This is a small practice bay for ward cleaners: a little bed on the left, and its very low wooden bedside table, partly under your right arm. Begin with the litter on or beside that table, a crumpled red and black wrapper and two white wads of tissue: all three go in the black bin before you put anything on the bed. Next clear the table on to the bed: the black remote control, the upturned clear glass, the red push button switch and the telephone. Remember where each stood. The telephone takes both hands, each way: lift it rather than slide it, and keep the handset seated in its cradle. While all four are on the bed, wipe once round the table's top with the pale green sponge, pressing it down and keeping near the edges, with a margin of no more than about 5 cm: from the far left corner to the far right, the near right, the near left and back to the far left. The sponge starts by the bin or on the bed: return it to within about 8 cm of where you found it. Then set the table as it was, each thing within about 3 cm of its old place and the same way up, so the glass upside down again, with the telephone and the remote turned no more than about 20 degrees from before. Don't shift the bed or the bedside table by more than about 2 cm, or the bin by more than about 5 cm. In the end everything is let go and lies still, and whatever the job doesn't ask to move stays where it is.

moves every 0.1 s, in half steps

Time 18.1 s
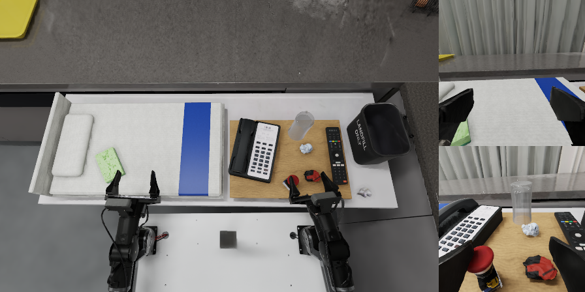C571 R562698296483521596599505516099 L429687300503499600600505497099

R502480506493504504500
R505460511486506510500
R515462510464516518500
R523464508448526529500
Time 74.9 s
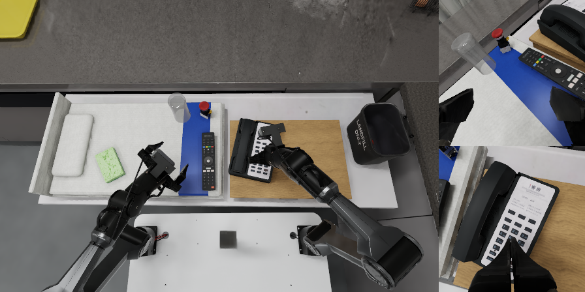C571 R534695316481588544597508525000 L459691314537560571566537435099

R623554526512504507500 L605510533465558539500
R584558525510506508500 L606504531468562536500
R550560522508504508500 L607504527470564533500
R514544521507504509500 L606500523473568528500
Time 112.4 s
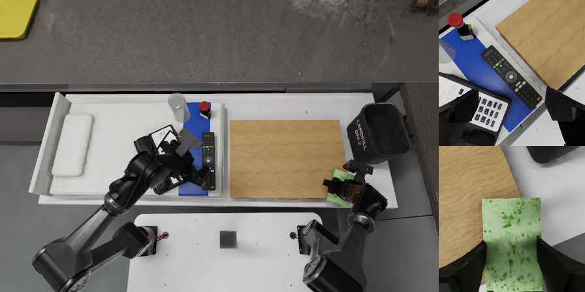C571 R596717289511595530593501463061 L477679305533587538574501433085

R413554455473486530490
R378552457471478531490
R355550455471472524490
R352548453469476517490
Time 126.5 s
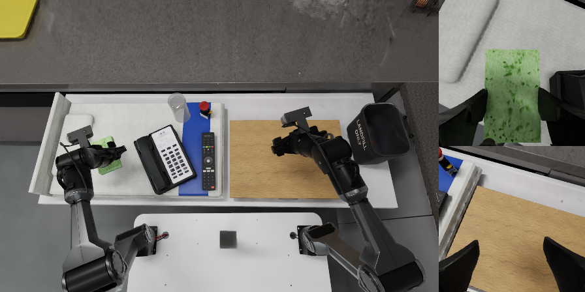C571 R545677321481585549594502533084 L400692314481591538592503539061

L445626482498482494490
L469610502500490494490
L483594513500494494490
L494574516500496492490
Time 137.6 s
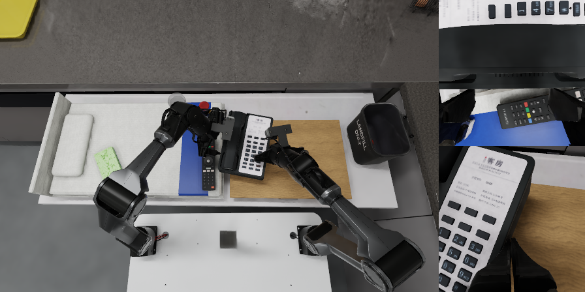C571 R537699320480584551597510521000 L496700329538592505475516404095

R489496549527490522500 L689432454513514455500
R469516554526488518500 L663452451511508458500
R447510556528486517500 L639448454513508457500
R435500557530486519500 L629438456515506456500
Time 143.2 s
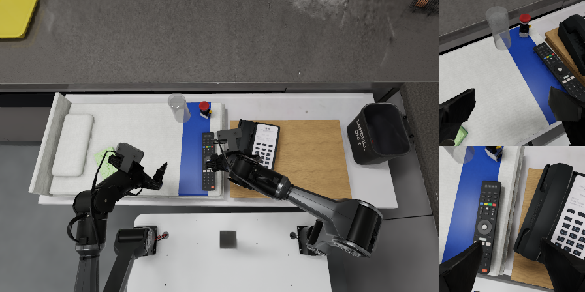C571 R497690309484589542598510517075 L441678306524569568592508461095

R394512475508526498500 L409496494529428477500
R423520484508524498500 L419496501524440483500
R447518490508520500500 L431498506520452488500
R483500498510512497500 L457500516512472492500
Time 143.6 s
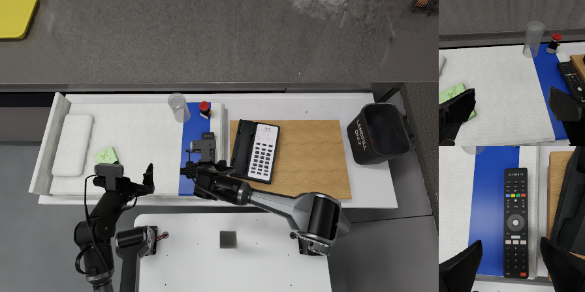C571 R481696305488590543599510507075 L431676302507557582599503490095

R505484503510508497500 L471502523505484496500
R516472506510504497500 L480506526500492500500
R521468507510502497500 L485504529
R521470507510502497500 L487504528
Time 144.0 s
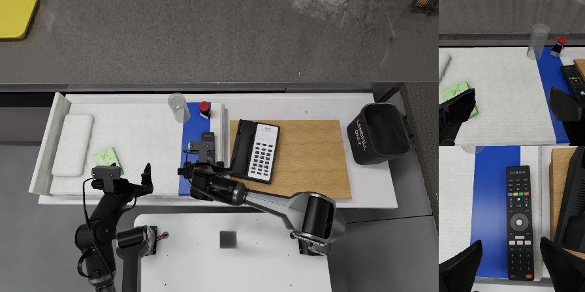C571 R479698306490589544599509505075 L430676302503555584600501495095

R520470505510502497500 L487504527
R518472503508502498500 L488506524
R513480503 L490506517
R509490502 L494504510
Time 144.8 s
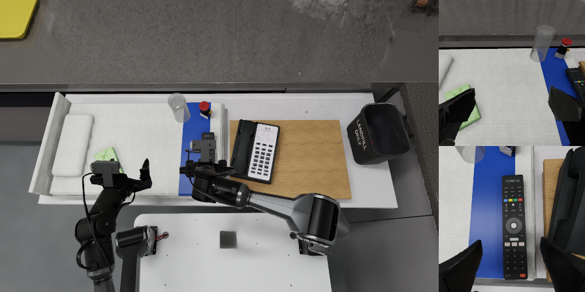C571 R482694306491588547600508504075 L428677305502555583600503496095

hold
R500536500499500496500
R501570502495500491500
R499592504493500489500
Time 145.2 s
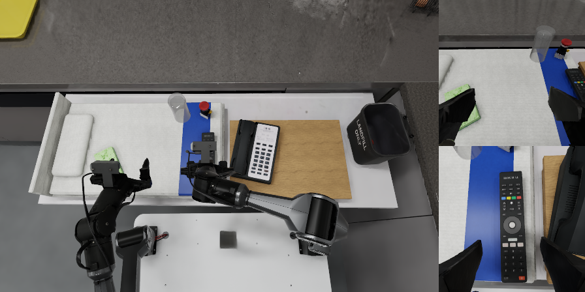C571 R482699306493588546600506504075 L428677305502555584600502496095

R497600505493500489500
R498580507496500493500
R501560510
R502534508
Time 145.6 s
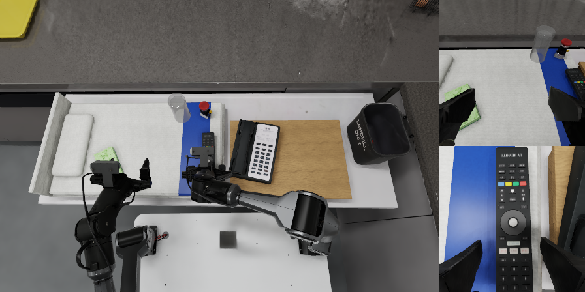C571 R481710306496589545600502505075 L428677305502555584600502496095

R504520507
R505512505
R505512505
R505512505
R505512503
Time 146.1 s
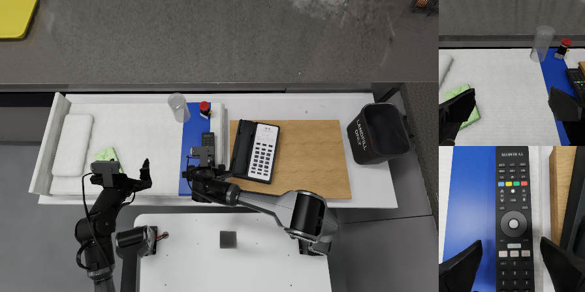C571 R481711307496589545600502504075 L428677305502555583600502496095

R505510503498502499460
R504508501498502499460
R502504499500500500460
R501502498500500500460
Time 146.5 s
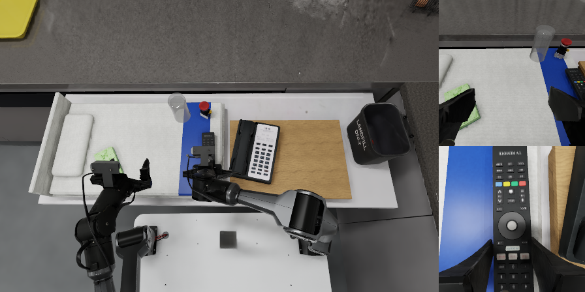C571 R482712307497589545600502504047 L428677305502555583600502496095

R501502498500500500460
R501502498500500500460
hold
hold
hold
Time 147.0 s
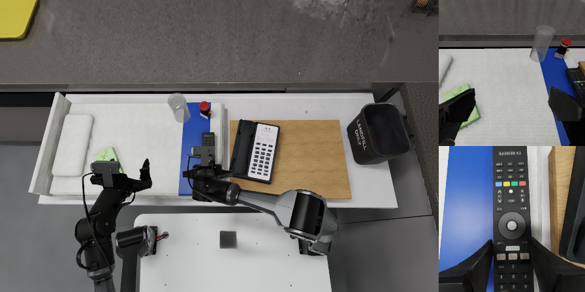C571 R482712307496589545600503504047 L428677305502555583600502496095

hold
R501450504502498506490
R501400510503498512490
R536372519502492514490
R572358530502486514490
R610378536501482512490
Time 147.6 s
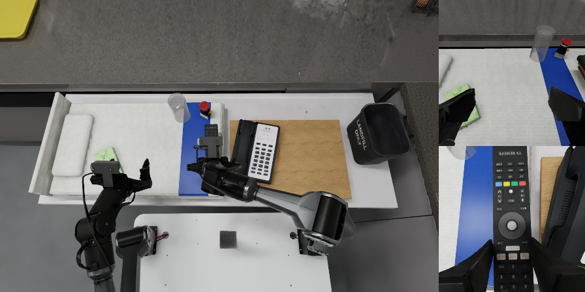C571 R489696310489589544599508507047 L428677305502555583600502496095

R630404537503480510490
R642440534502482508490
R641462532502482508490
R640484528502486508490
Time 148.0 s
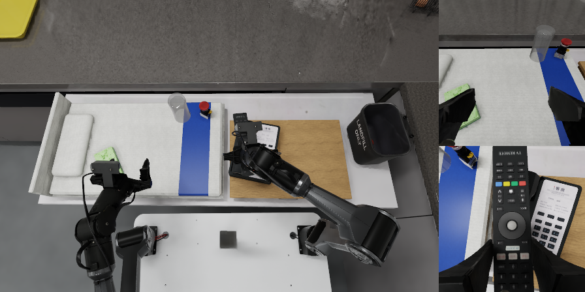C571 R517687314486590541599509513047 L428677305502555583600502496095

R639496524502490508490
R640508520502494506490
R640516518501498504490
R639526514502500501490
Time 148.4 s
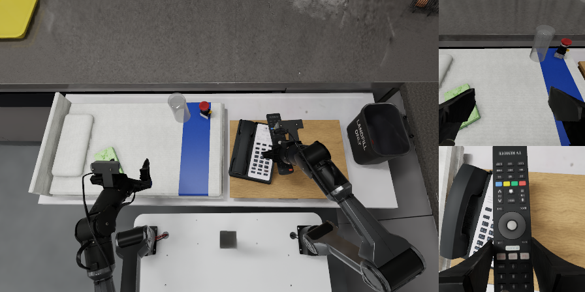C571 R545691315488592538599508512047 L428677305502555583600502496095

R638532512502502501490
R638538510504504501490
R638540510506506500490
R638540510512508499490
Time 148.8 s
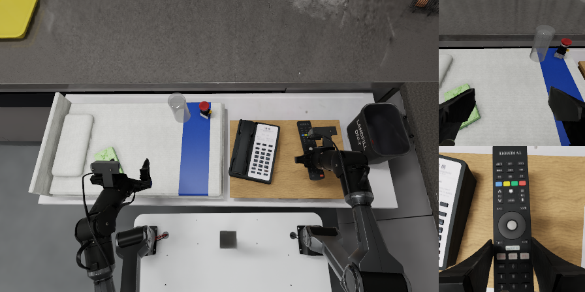C571 R571700311493593535600505507047 L428677305502555583600502496095

R642540511513510496490
R626546513518510497490
R613556519518510499490
R573558524517508502490
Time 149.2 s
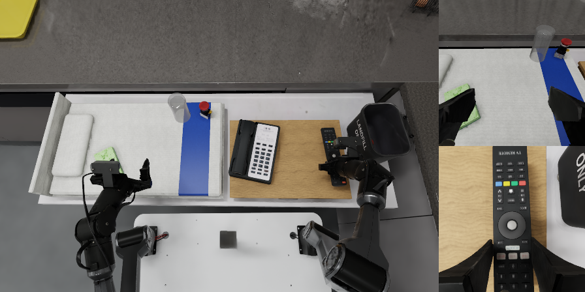C571 R590708308497592538600502503047 L428677305502555583600502496095

R541554528515506502490
R518536528511506503490
R512522528509506504490
R507514527508508506490
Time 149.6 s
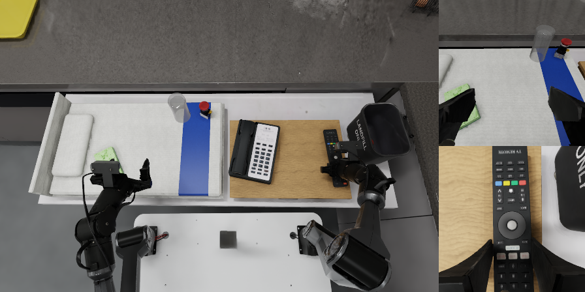C571 R594715309499591542600499504047 L428677305502555583600502496095

R506512523506508507490
R503510520507508509490
R503508520505508509490
R503508518504508507490
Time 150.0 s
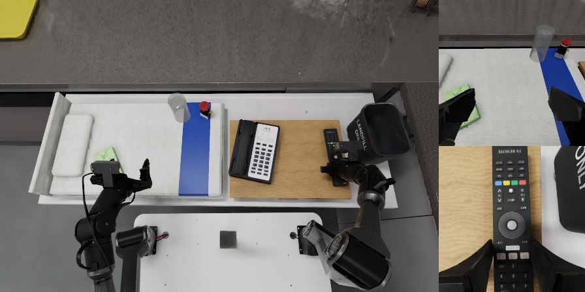C571 R595715309499590543600499503047 L428677305502555583600502496095

R503508518504508507490
R503508518504508507490
R503506518504508507490
R502508516502506508530
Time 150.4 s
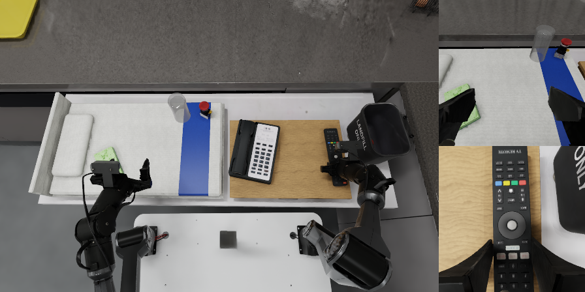C571 R595715310499590543600500503049 L428677305502555583600502496095

R502508516502506508530
R502506516502506506525
R502500514505506505506
R501496512505504503500
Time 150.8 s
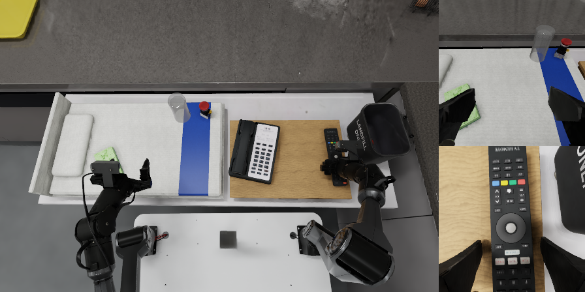C571 R595717311498590543600502501076 L428677305502555583600502496095

R500496508
R501498504
R501496504
R502496501
R502496501
R502496501
hold
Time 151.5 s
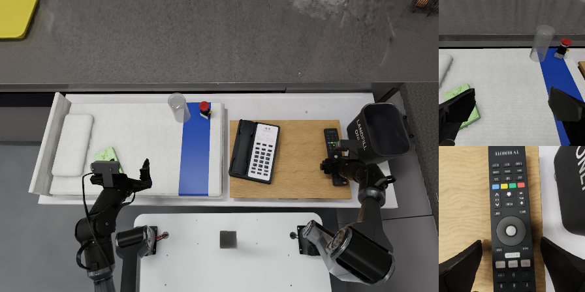C571 R595717312498590544600502500076 L428677305502555583600502496095

hold
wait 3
R501452504503498497500
R502406508509496493500
R477374529510486491500
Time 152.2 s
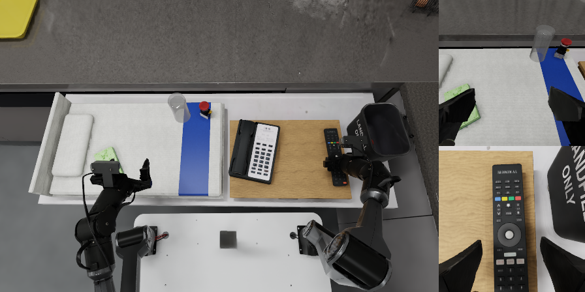C571 R596710313499589546600500502076 L428677305502555583600502496095

R450368545510474491500
R406402559504466499500
R380434562497462505500
R356462556491464511500
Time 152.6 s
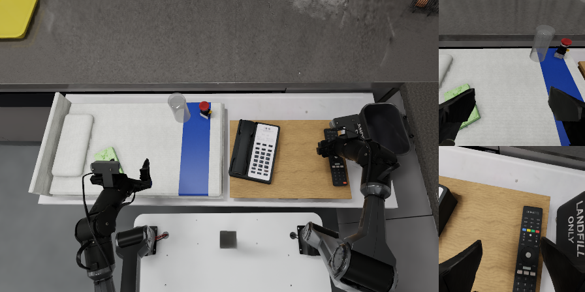C571 R581691323490587548597498523076 L428677305502555583600502496095

R348478550487466512500
R345478547489470511506
R345472547491472511506
R347466546494474508507
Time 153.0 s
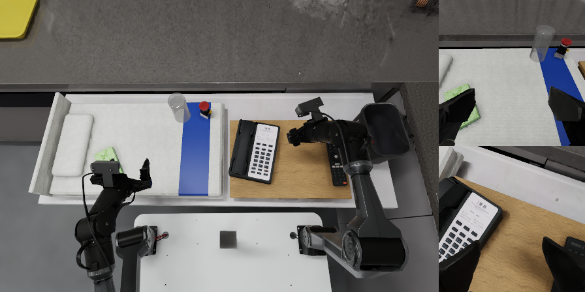C571 R558688331477589540592506539081 L428677305502555583600502496095

R346464544498474507500
R346462542500476506506
R347458540504478505500
R347454538506482507505
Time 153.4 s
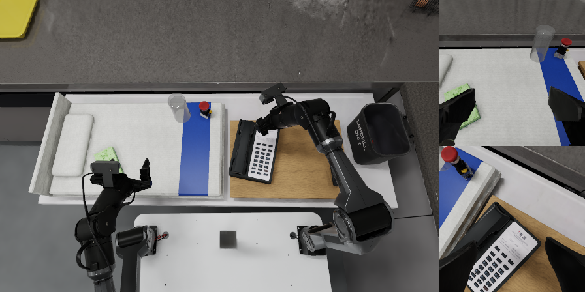C571 R529683340468589532583510555089 L428677305502555583600502496095

R348450536510482506500
R350446535512484507500
R350442535517486508500
R352438534522488511500
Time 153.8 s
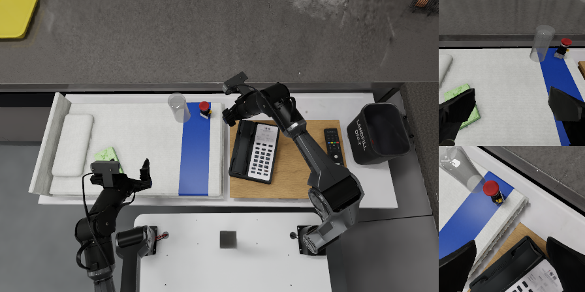C571 R503679347462587531576511564091 L428677305502555583600502496095

R351432533527490513500
R354426534532490518500
R356420533535492522500
R358416535540494526500
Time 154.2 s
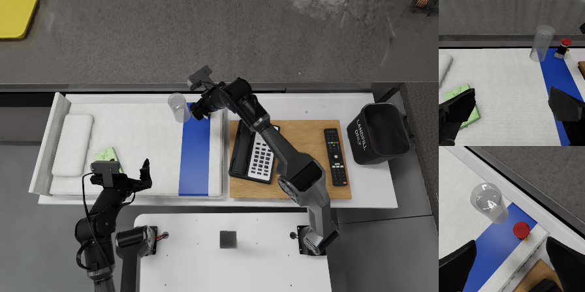C571 R480677353456582536572508569091 L428677305502555583600502496095

R362412534545494529500
R389412526543498530500
R415408521543500530500
R456404514534502526500
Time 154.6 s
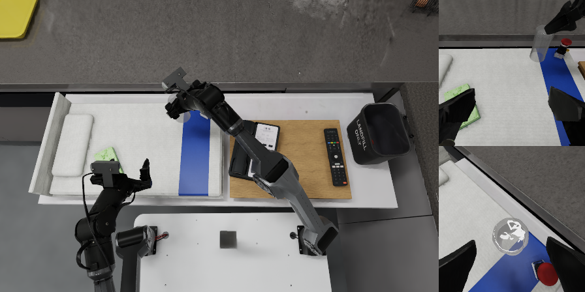C571 R460679358448573544568504573091 L428677305502555583600502496095

R482398509529502521500
R499394502524502518500
R504396499521502517500
R508400498519504516500
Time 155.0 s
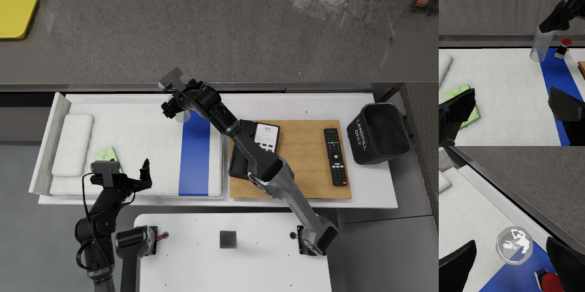C571 R456678359446570547568503574091 L428677305502555583600502496095

R508402498519504516500
R508410498518502514500
R505428496514502513500
R501450496509500510500
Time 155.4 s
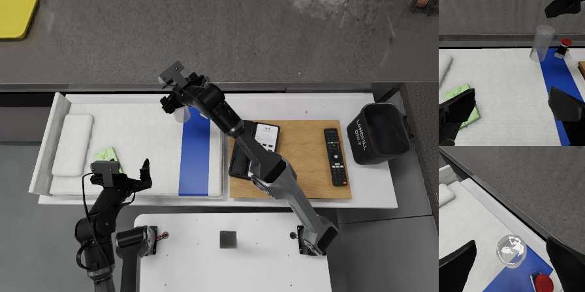C571 R457668360443563553569501573091 L428677305502555583600502496095

R499480496504500505500
R498506499
R496516501
R498510501
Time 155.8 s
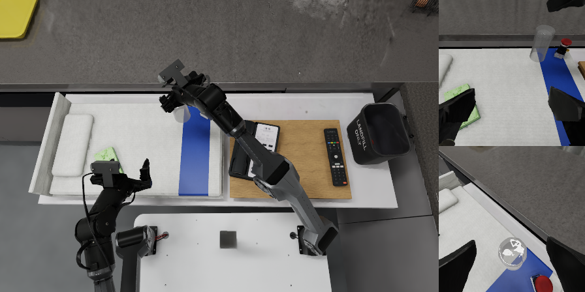C571 R457666359442561554569501573091 L428677305502555583600502496095

R499506502
R499506502
R500504500
hold
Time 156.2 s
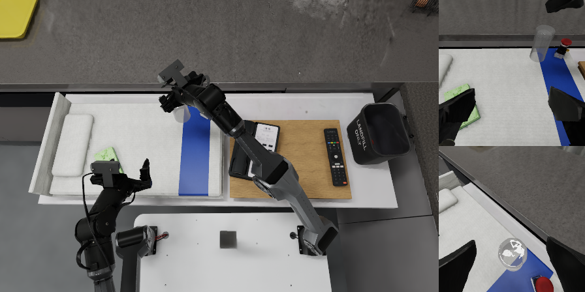C571 R457667360442561554569501573091 L428677305502555583600502496095

hold
hold
hold
hold
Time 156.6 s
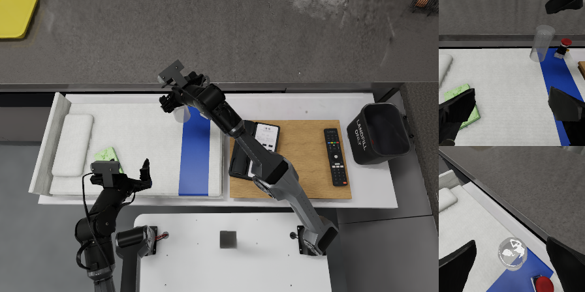C571 R457667360442562553569501573091 L428677305502555583600502496095

hold
hold
hold
hold
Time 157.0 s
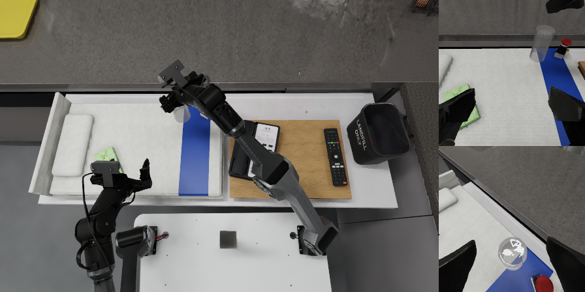C571 R457667359442562553569501573091 L428677305502555583600502496095

hold
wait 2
R502516499497500497500
R505532496493500491500
R501560502491500490500
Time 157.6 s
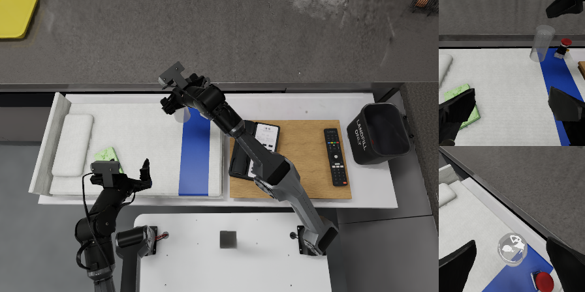C571 R458670359444565551569501573091 L428677305502555583600502496095

R494578508491500490500
R486592516494500493500
R479596522
R479584522498500499500
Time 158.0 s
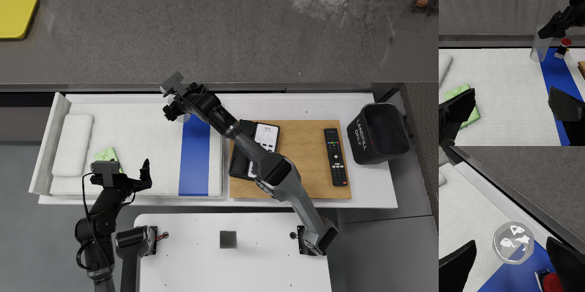C571 R456685360447570548568501573091 L428677305502555583600502496095

R482570519
R489544513
R494524508
R495510505501500502460
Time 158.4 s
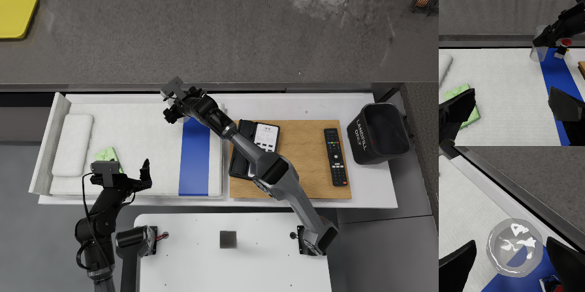C571 R455691361447570548568501573085 L428677305502555583600502496095

R497506505501500502460
R497504505501500502460
R499506502500500500460
R499506502500500500460
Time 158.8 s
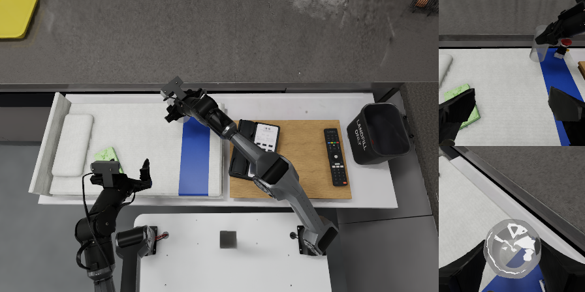C571 R455691361447570548568501573061 L428677305502555583600502496095

R499504502500500500460
R499504502
R499504502
R499504502
R499504502
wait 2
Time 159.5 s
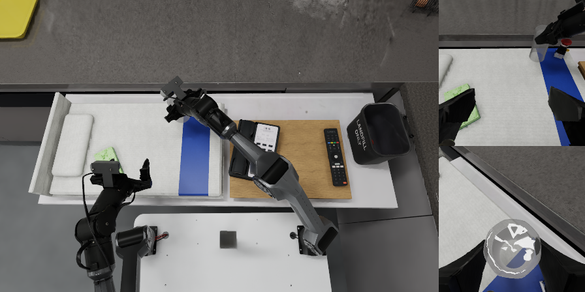C571 R454691361447570548568502573061 L428677305502555583600502496095

hold
hold
R502454506504502505490
R505404511509504512490
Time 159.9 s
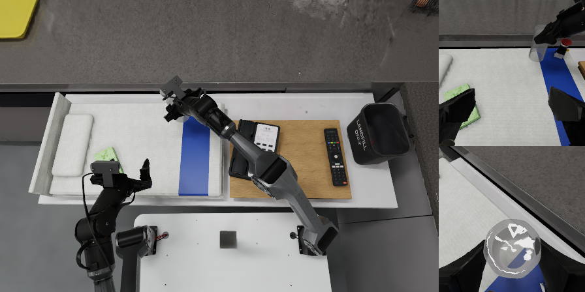C571 R454691362447570548568502573061 L428677305502555583600502496095

R531346523520510526490
R557290532531518539490
R592282539535524544490
R614296539537528544490
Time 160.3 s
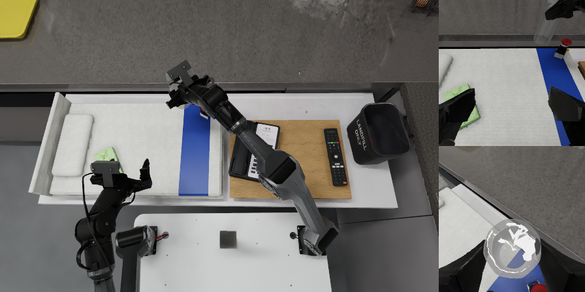C571 R462672367443558559574506567061 L428677305502555583600502496095

R640358526528528527490
R654412516522528513490
R661460504514526498490
R661484497509526489490
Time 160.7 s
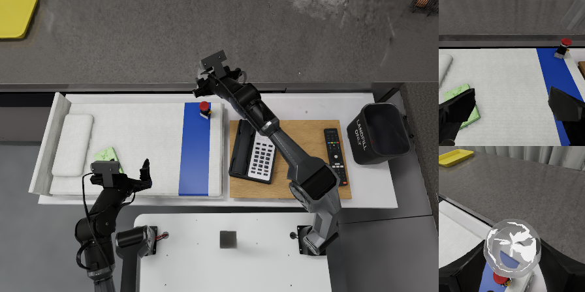C571 R487665370452554570584504554061 L428677305502555583600502496095

R660496493506526486490
R658502492506524484490
R659508490508524483490
R658514488508524483490
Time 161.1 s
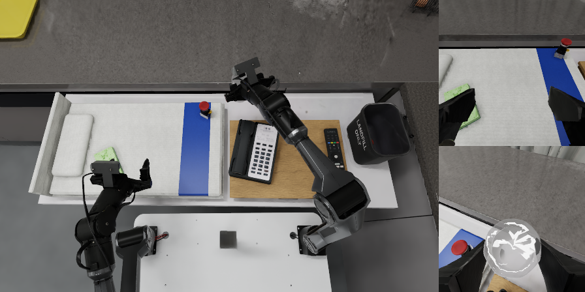C571 R514670367469560574591496542061 L428677305502555583600502496095

R657520484506526486490
R654524480505526486490
R652530473503526489490
R651536467501528489490
